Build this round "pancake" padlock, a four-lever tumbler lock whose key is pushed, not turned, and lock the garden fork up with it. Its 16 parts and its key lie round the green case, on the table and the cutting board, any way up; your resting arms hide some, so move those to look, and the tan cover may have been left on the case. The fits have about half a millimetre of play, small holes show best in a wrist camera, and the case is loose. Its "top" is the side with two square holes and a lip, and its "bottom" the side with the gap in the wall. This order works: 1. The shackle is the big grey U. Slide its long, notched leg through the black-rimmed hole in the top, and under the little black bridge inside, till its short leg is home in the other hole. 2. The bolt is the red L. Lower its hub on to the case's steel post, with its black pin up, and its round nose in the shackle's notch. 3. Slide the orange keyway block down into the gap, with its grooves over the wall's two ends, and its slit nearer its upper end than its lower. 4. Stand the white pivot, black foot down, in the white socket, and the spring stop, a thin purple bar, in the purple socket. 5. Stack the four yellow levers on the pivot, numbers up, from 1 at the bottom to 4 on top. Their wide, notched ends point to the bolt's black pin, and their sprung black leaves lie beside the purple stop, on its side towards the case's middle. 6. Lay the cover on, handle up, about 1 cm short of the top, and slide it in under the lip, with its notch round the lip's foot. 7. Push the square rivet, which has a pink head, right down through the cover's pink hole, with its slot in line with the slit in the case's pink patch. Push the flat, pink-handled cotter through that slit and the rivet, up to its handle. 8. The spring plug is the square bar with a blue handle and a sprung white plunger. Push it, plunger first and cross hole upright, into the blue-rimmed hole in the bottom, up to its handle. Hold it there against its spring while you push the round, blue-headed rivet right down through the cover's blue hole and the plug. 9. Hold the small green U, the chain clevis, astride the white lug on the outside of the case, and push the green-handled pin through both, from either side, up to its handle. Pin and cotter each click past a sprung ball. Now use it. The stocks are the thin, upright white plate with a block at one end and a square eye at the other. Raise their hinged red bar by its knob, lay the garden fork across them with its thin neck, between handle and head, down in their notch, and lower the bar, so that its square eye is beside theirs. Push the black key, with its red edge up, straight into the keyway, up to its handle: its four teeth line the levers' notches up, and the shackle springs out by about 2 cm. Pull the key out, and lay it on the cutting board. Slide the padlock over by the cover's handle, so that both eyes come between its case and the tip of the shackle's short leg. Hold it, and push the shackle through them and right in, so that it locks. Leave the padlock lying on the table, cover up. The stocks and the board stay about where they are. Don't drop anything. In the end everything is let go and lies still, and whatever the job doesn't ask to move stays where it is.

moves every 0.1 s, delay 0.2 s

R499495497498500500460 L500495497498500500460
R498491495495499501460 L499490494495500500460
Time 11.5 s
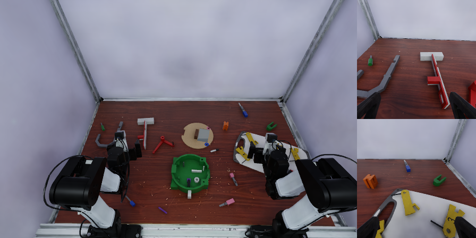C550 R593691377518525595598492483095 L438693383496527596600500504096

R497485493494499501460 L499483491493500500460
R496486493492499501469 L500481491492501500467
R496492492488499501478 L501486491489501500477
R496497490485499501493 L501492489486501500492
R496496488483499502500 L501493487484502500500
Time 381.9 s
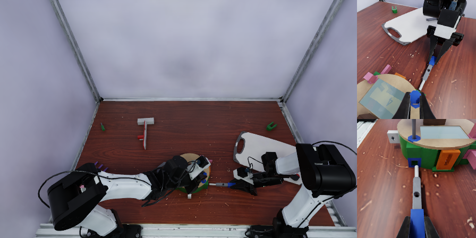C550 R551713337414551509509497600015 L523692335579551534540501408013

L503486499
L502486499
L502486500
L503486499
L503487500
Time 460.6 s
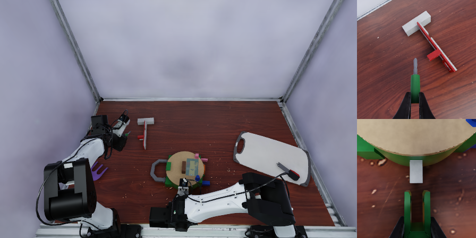C550 R500711314507588548599497490027 L434691383519575564585520452012

L533499467499521498490
L535498466500523498490
L530500469500520498490
L532499466500522497490
L534500463500524497490
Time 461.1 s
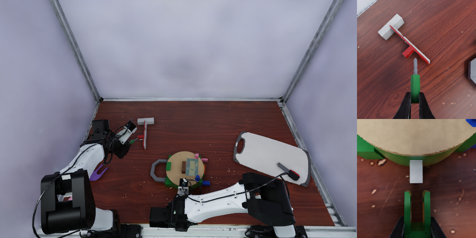C550 R500711314507588548599497490027 L442691372532576557572519433012

L529500468500520496490
L531500464500521495490
L533501462500523495490
L528501467500519495490
L530501464500521494490
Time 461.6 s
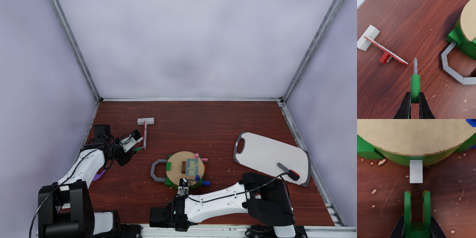C550 R500711314507588548599497490027 L449692363545575548555519419012

L531501461500523493490
L535502454500527491490
L537502451501528490490
L537503451500528488490
L536503451500528486490
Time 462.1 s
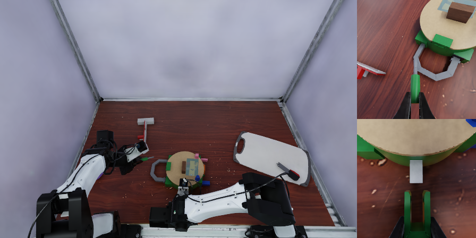C550 R500711314507588548599497490027 L457693351559573535533517407012

L535505453499527484490
L533507453498527482490
L532515455494525480490
L529519458491522479490
L523512467493515483490
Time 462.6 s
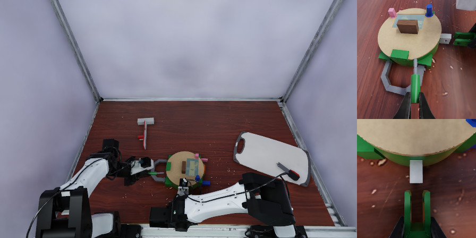C550 R500711314507588548599497490027 L467698337576564512505513401012

L520510477495510486490
L518508485497506489490
L517512487495504491490
L515512487495503492490
L512505490496501493490
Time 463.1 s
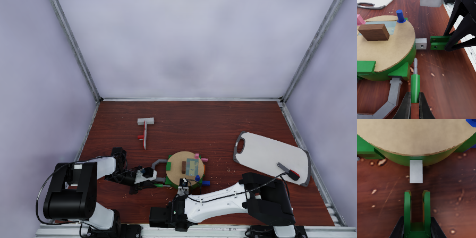C550 R500711314507588548599497490027 L472706330583555496492505400012

L512502492496500493490
L512500492496499494490
L513501491495499494490
L513501491494499495490
L512501491495499495490
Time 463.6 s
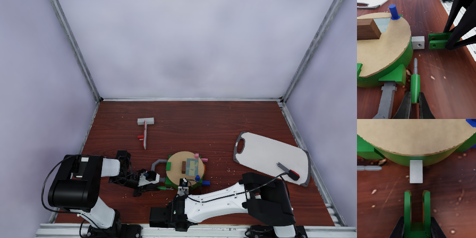C550 R500711314507588548599497490027 L475710330584553495490507401012

L512501491495499495490
L510501490494499495490
L508499491494500495490
L506497491494500495490
L505496490494500496490
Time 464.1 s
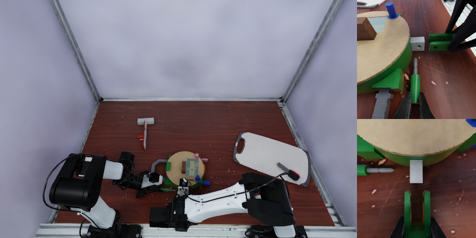C550 R500711314507588548599497490027 L477712330585553496491506401012

L505495490495500496490
L505495489495500496490
L504495490495500496490
L503495494497500497490
L502496498
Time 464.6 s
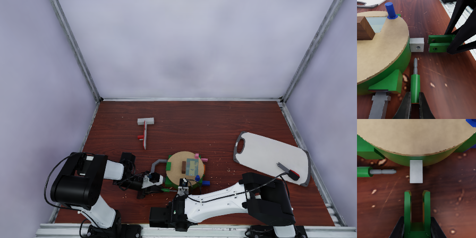C550 R500711314507588548599497490027 L478712328586551494491502400012

L501498498
hold
hold
hold
hold
